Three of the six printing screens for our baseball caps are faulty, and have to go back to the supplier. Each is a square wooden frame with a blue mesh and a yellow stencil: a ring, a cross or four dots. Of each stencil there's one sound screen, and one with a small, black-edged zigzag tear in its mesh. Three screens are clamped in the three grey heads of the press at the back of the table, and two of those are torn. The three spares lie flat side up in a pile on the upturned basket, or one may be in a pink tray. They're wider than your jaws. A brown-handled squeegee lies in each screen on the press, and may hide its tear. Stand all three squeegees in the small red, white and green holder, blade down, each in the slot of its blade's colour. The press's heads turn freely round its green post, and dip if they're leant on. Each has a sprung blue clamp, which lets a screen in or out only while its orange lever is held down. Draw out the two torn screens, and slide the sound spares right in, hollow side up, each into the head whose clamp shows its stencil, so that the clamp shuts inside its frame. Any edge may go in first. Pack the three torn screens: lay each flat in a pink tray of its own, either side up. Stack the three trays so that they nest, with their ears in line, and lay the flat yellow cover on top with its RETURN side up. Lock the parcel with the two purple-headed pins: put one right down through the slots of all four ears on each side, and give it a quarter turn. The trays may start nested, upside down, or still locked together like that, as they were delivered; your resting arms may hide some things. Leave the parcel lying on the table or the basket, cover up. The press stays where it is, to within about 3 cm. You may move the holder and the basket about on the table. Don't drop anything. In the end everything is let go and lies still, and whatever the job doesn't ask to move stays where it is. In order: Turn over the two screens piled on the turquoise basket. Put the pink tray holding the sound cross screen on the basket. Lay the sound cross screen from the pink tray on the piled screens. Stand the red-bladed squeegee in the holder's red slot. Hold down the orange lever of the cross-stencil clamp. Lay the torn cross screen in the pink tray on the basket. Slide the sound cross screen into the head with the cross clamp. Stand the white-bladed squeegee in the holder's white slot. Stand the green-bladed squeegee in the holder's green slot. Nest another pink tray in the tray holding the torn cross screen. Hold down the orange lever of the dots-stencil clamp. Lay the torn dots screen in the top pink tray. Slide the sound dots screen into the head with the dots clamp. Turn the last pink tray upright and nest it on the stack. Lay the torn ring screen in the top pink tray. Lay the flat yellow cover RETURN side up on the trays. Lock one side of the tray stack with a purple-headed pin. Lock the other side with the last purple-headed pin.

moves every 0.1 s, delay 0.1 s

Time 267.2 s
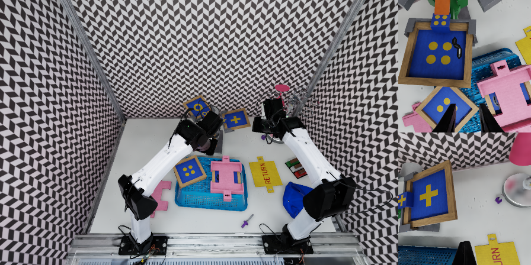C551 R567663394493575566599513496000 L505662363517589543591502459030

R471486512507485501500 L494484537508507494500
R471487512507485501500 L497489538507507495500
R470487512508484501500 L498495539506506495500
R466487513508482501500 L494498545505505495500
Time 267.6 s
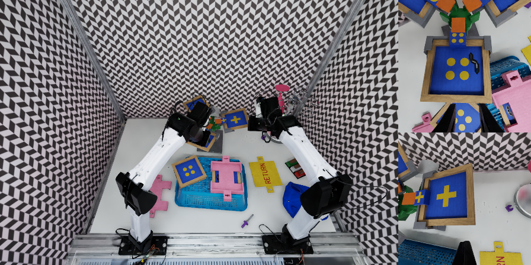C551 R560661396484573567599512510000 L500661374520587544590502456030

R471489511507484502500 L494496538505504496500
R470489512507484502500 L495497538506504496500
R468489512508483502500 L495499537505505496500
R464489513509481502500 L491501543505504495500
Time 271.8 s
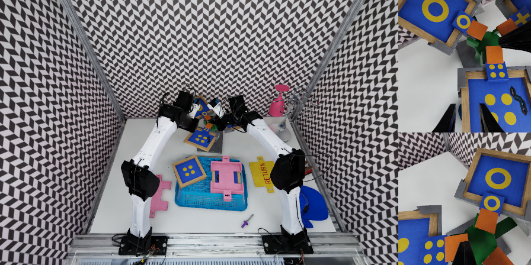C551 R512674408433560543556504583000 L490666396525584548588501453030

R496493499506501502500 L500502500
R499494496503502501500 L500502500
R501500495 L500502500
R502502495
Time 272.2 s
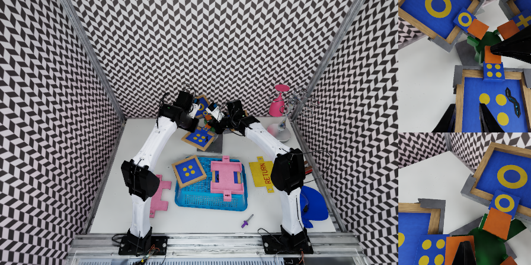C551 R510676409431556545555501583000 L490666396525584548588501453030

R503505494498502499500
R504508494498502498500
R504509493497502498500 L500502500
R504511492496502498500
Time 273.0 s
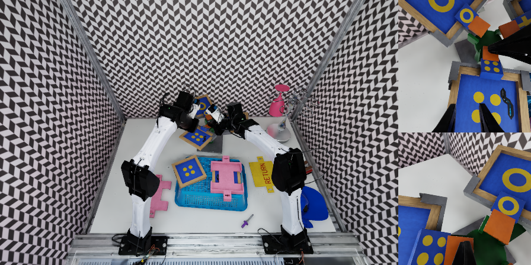C551 R510679409430553548556498583000 L490666395525584548588501453030

R504510489494502497500
R504510489493502497500
R504510489493502497500
R504510489493502497500
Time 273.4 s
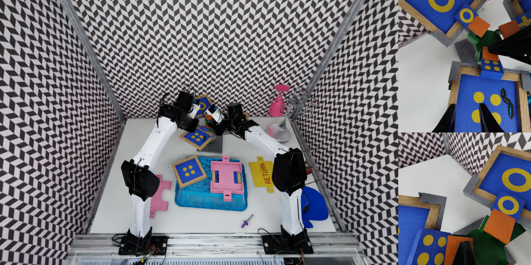C551 R510679409430553548556498583000 L490666395525585547588501453030

R504510489493502497500
R503510490493501497500
R501509492494500498500
R500509493495499498500
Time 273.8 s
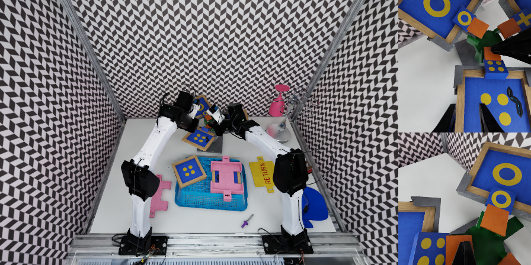C551 R511679409432555549558498581000 L490666395525584548588501453030

R499507494496499499500
R498507494496499499500
R498507494496498499500
R498507494497498499500
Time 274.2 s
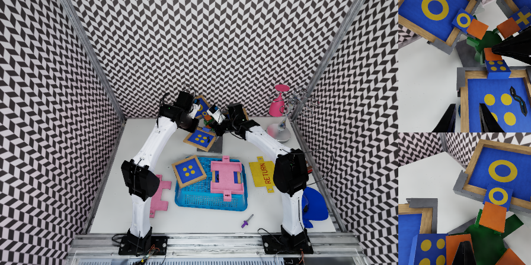C551 R512679408433555549558499581000 L490666396525584548588501453030

R498507494497498499500
R498507494497498499500
R498507494497498499500 L498508499499499500500
R498507494497498499500 L496515498
R498507494497498499500 L496513498
R498507494497498499500 L495502498502498498500
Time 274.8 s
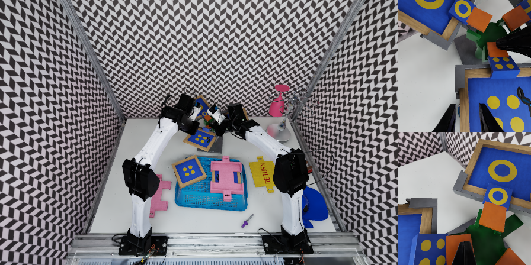C551 R512679408433555549558499581000 L490676394522588542588500453030

R498507494497498499500 L496488501506498497500
R498507494497498499500 L496487500506498497500
R498507494497498499500 L496489499505498497500
R498507494497498499500 L496490499504499498500
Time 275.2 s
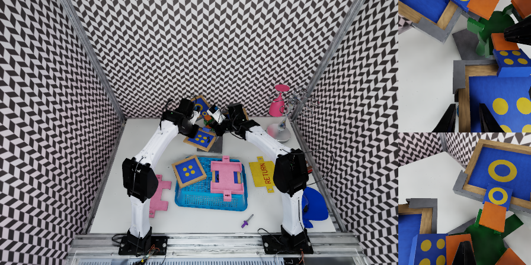C551 R512679408433555549558499581000 L490677395523587544588500453030

R498507494497498499500 L495492498503499498500
R498507494497498499500 L495495497
R498507494497498499500 L494498496
R498507495497498499500 L494497495
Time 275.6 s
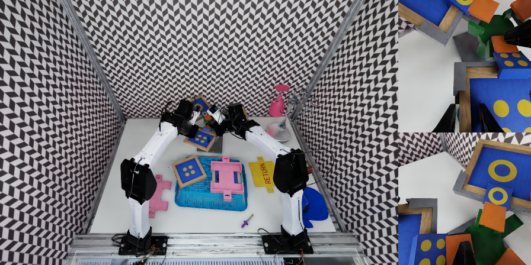C551 R512679408433555549558499581000 L490677395524585547589500454030

R498507494497498499500 L495497496
R498507495497498499500 L495496496
R498507495497498499500 L495496495
R498507495497498499500 L495496495
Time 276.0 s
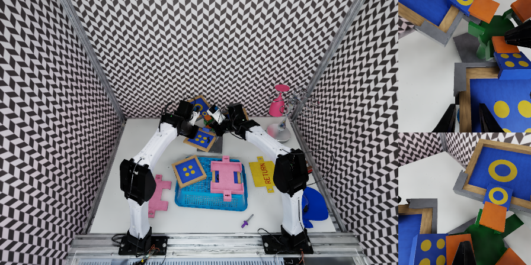C551 R512679408433555549558499581000 L490678395524585547589500454030

R498507495497498499500 L494496495
R498507495497498499500 L495496494
R498507494497498499500 L495497494
R498507495497498499500 L497498495
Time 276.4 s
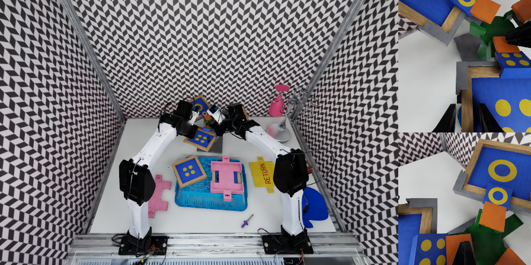C551 R512679408433555549558499581000 L489677395524585548589500454030

R498507494497498499500 L499499497
R498507494497498499500 L500499498
R498507495497498499500
R498507495497498499500
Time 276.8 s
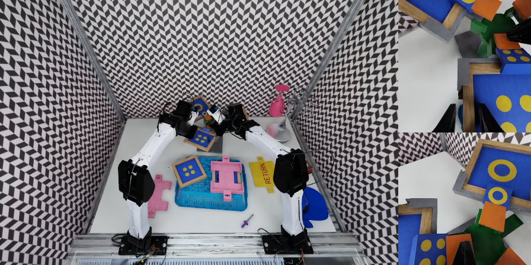C551 R512679408433555549558499581000 L488677394524585547589500454030

R498507495497498499500 L501499499500500500470
R498507495497498499500 L501499500500500500470
R498507495497498499500 L501499501500500500489
R498507495497498499500 L501499501501500500489
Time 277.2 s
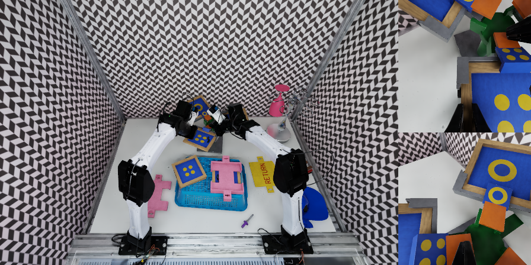C551 R512679408433555549558499581000 L488677394524585546589500455012

R497507495497498499500 L501499501501500500489
R497507495497498499500
R498507495497498499500
R498507495497498499500
R497507495497498499500
R497507495497498499500
R497507495497498499500
R498507495497498499500
R498507495497498499500
R497507495497498499500 L500498501499500501490
R498507495497498499500 L500497501497500502490
R498507495497498499500 L498496499497500502490
R497507495497498499500 L497496498497500502490
R497507495497498499500 L500500500500500500490
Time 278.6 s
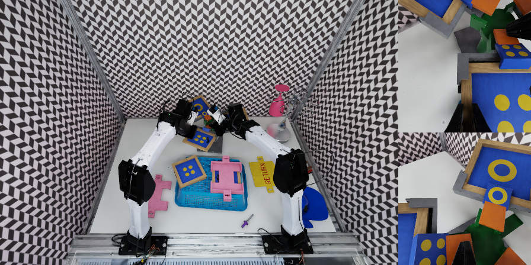C551 R512679408433555549559498581000 L487676392523587544589500455012

R497507495497498499500 L500500500
R497507495497498499500
R497507495497498499500
R498507495497498499500
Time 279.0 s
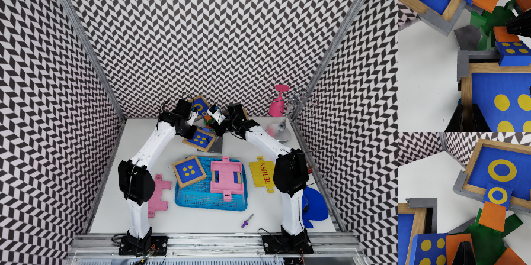C551 R512679408433555549559498581000 L487676392523587543589500455012

R497507495497498499500
R497507495497498499500 L501498502499500500490
R497507495497498499500 L500497503
R498507495497498499500 L499496502498500501490
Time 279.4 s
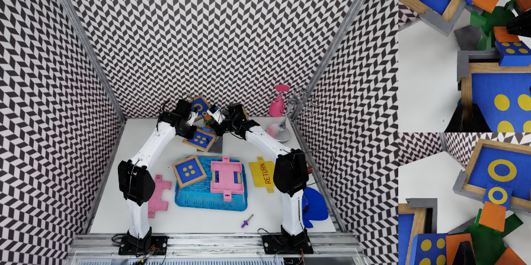C551 R512679408433555549559498581000 L487676391522587543589500455012

R497507495497498499500 L499497503
R497507495497498499500 L498497503
R497507495497498499500 L497497502
R498507495497498499500 L497498501
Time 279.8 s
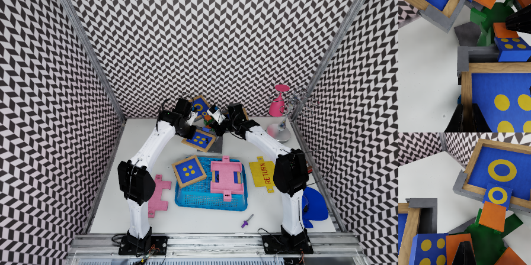C551 R512679408433555549559498581000 L487675390522588542589500455012

R498507495497498499500 L496497498
R498507495497498499500 L494497495
R497507495497498500500 L494495495
R497507495497498500500 L493495494
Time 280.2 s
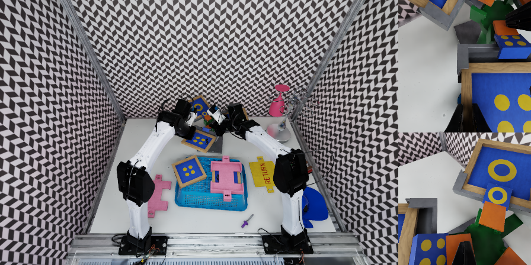C551 R512679408433555549559498581000 L486675389522588542589500455012

R497507495497498499500 L493496495
R497507495497498499500 L494496495
R497507495497498499500 L494495495
R497507495497498500500 L494496495
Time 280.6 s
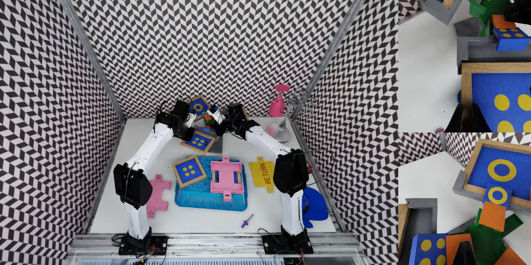C551 R512679408433555549559498581000 L485674387522588541589499455012

R497507495497498500500 L494496495
R497507495497498499500 L494496495
R497507495497498499500 L494496495
R497507495497498500500 L494496496
